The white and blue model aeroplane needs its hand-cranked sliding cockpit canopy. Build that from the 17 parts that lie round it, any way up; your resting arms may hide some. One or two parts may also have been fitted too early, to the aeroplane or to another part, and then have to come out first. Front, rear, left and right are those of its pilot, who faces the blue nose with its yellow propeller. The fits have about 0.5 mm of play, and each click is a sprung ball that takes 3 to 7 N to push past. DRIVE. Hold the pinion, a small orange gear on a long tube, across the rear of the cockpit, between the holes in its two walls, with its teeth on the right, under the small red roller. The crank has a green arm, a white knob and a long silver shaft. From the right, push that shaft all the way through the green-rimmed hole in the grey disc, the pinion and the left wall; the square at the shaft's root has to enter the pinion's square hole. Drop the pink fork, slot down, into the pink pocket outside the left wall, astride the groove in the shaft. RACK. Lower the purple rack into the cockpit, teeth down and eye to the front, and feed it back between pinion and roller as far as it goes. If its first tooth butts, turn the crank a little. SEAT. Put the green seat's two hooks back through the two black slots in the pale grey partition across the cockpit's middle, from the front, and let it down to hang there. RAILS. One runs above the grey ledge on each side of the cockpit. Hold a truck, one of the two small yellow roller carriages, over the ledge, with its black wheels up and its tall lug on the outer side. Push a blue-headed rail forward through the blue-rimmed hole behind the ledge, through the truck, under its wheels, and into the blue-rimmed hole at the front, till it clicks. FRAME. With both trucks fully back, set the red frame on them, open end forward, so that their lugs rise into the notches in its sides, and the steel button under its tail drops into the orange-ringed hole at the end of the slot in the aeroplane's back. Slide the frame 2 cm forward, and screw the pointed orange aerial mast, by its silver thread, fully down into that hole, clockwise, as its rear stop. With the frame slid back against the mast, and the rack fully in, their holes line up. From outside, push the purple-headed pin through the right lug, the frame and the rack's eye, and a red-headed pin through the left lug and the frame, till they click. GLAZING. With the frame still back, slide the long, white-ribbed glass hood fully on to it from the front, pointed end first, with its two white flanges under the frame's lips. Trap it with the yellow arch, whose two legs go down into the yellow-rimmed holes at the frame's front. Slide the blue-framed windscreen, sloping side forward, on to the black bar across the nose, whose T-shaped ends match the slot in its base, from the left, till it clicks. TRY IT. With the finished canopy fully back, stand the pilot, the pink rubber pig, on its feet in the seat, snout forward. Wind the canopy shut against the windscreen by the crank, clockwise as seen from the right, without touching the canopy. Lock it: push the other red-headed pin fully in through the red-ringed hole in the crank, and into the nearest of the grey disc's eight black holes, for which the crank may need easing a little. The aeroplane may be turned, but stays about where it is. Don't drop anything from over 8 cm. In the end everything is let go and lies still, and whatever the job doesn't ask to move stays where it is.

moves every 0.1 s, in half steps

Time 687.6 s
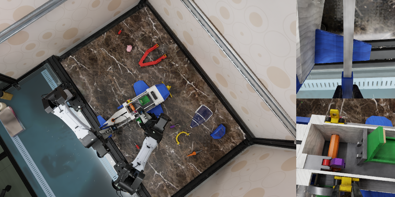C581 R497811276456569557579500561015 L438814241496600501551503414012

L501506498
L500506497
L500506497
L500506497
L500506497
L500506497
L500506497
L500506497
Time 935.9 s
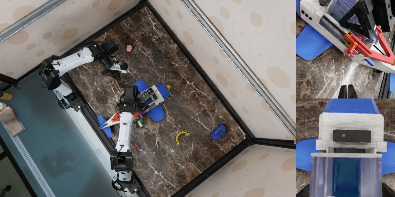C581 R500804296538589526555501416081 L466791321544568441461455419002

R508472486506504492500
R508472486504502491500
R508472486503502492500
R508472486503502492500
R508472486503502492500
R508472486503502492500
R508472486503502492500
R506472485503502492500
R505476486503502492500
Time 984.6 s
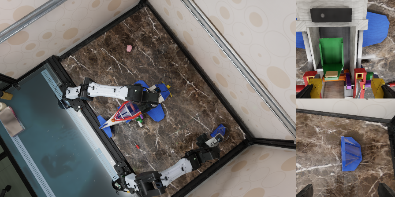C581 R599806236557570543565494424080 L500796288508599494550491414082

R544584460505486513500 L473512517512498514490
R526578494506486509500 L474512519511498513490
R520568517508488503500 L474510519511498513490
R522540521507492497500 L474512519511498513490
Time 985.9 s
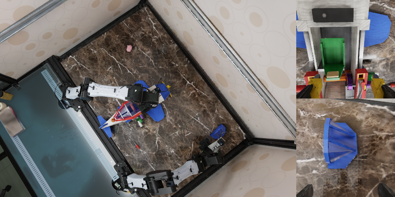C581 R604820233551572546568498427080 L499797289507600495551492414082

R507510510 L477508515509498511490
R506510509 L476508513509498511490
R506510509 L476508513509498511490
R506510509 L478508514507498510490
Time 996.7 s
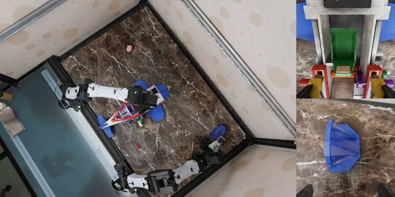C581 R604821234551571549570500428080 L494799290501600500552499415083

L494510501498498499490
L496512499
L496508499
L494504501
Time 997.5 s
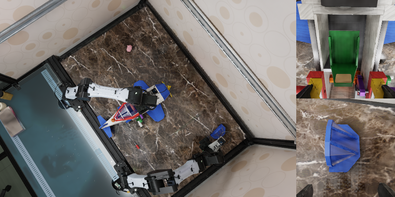C581 R604821234551571549570500428080 L494803290501600500553499415082

L498504499
L501506498
L501504498
L501504498
L501504498
L501504498
L501504498
L501504498
L501504498
L501504498
L501504498
L501504498
L501504498500500500514
L500504500500500500511
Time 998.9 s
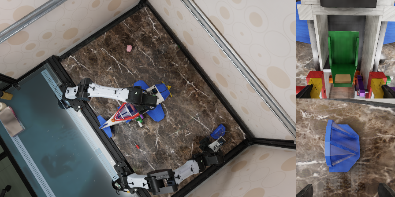C581 R604821234551571549570500428080 L495803290501600500553499415087

L500504500500500500510
L498504499
hold
hold
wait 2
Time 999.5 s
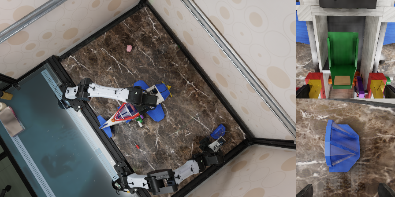C581 R604821234551571549570500428080 L495804290501600500553499415092

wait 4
L500494500
L500488500
L500474500
L500460500
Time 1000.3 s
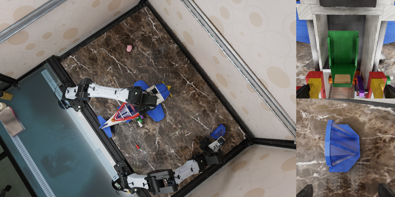C581 R604821234551571549570500428080 L495802290502600500553499415092

L499434502499502492500
L495424504498504489500
L485418521505526476500
L483396537509546460500
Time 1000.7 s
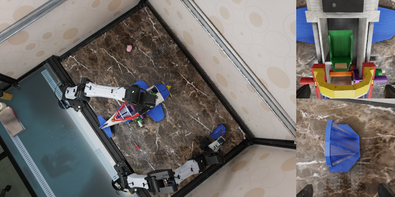C581 R604821234551571549570500428080 L494795290507600499548496413092

L477392553521564446500
L485398563530574438500
L490434572541576436500
L496462574548576436500
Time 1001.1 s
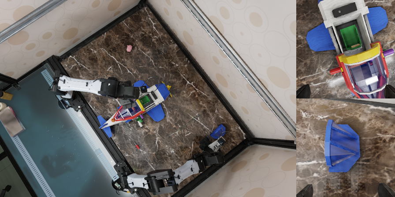C581 R604821234551571549570500428080 L484783297531595503516498401092

R504504505 L501486564550568440491
R509506509 L509490556549562442491
R517512517 L517488544546550447476
R525514520 L518488540542542451481
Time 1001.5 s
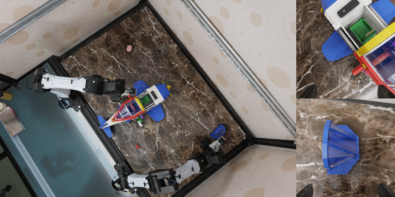C581 R606823235551571549570500428080 L477788304549587508488516402070

R523514524 L514488535539534456470
R519514526 L507492535538530458480
R512510521 L504492532534524463480
R510508517 L505488531533520464490
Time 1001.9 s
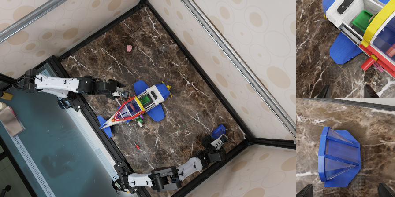C581 R609825238550571550570500429080 L472794308561579512476532408039

R506504509 L513480527525514469489
R504502505 L515476523521512474494
R502502504 L522470518515506476500
R502502504 L522470514511504481500
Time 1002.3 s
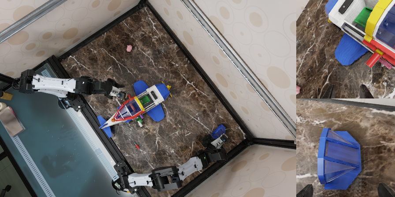C581 R609825238550571550570500429080 L471795310567573514473541413031

R502502504 L521470512507502483500
R502502504 L519472511505500486500
L516474512504500488500
L515476510504498488500
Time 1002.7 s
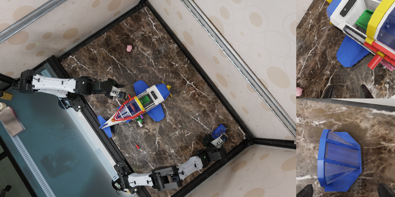C581 R610825239551571549570500428080 L472795310568572514473543414031

L515476510504498488500
L515476510504498488500
L515476510504500488500
L515476510504500488500
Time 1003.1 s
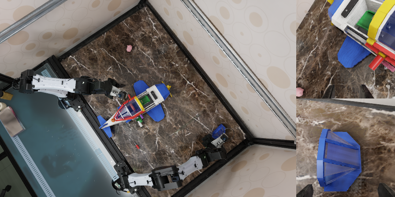C581 R610825239551571549570500428081 L472794310569571515474543414031

L511480508503500490500
L510484507501500491500
L508484506502500494500
L508484506502500494500
L508484506502500494500
L508484506502500494500
L508484506502500494500
L508484506502500494500
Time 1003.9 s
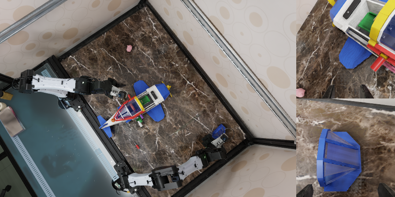C581 R610825239551571549570500428081 L473793311569570515474544414031

L508484506500500493500
L508486503500500493500
L507488500
L506492499
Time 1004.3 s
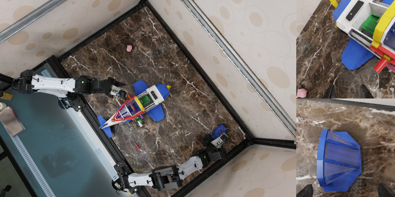C581 R610825239551571549570500428081 L473792311571569516475545414031

L506494499
L504496498
L504496498
R504506508 L504496498
R510514514 L504496498
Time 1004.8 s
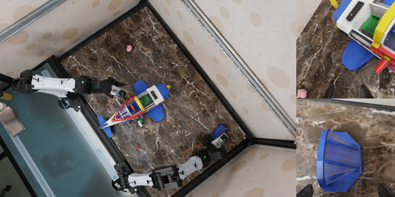C581 R610826239551571549570500428081 L473792311571569516475545414031

R518524523 L503496500
R521528522 L503496500
R520524520 L503496500
R518516513 L503496500
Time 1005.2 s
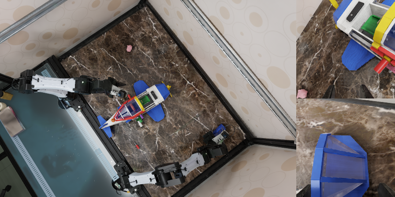C581 R613831243550572549570500429081 L473792311571569516475545414031

R515508510 L503496500
R516506509 L503496500
R514508508 L501498498
R513510509
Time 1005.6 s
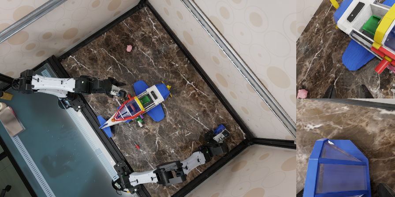C581 R615832245550572549570500428081 L474792312571568516476545414031

R510510507
R510508507
R509504504
R508500503
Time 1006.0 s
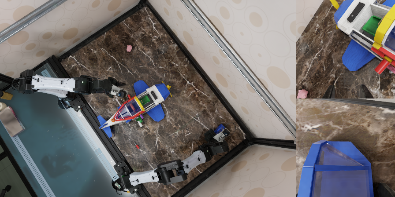C581 R616834246550572549570500428081 L474792312571568516476545414031

R504498501
R504498501
R504498501
R504498501
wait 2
R503500500501502498460
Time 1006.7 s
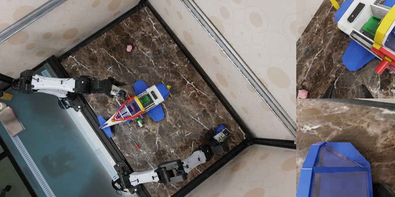C581 R616834246550572548570500428072 L474792312572568516476546414031

R503500500501502498460
R503498500501502498460
R500498500501500498460
R500500500501500498460
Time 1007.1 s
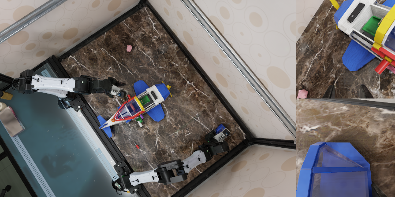C581 R616834246550572548569500428058 L474792312572568516476546414031

R500500500501500498460
hold
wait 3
R497486500
R496474499
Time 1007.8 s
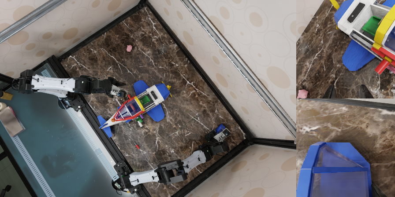C581 R616834246551571548569500428058 L474792312572568516476546414031

R490444500
R484414501
R467378511500496500490
R455342522502490497490
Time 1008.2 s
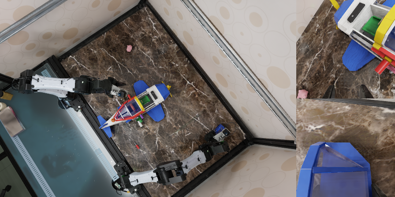C581 R613830246548573548570501428058 L474792312572568516476546414031

R428336549502478494490
R404352569503466492490
R377388586502456497490
R361418595500448500490
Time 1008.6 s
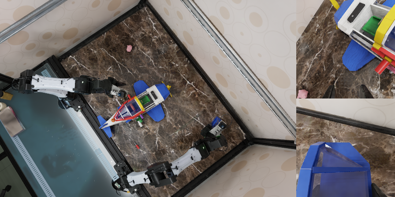C581 R601811258543571555579499439058 L474792312572568516476546414031

R358430595500444503490
R360424592500444500490
R361418587504444498490
R358412585505444496490
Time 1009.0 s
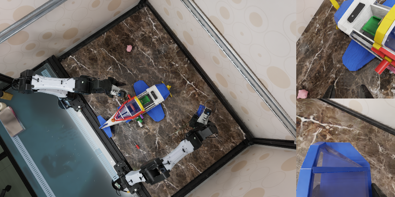C581 R581806274526573563592501462058 L474792312572568516476546414031

R355416586505444496490
R352422583505442496490
R353426582504442498490
R356422581507442497490
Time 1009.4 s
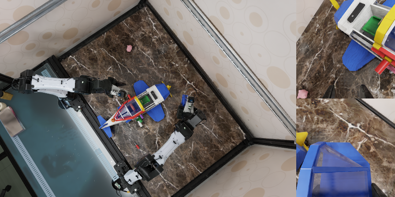C581 R559803289507574567599501488058 L474792312572568516476546414031

R357420579509442494490
R354430577510442497490
R349444574506442499490
R350454572504442501490
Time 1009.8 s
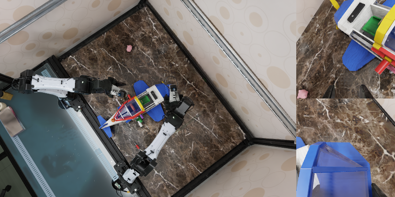C581 R537795304490572568599498516058 L474792312572568516476546414031

R352468573503442502490
R352486569499442504490
R362504559498448506490
R372512551498452506490
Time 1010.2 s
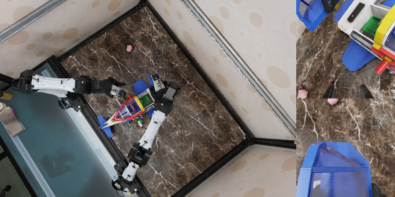C581 R515795318473572564591497542058 L474792312572568516476546414031

R412528530498466506490
R448540517499478504490
R476544503501488506490
R490544500502492504490
